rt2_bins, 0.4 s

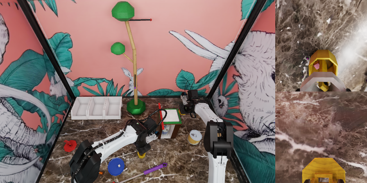R 564 -307 67, 49 6 -87, 13 -99 1, 29. L 272 1 91, 6 -9 -99, -86 -52 0, 45. Camera -48 15 882, 70 1 -71, 0 -100 -1

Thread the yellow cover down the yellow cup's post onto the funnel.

0 128 128 128 128 128 128 255 128 128 123 128 128 128 255
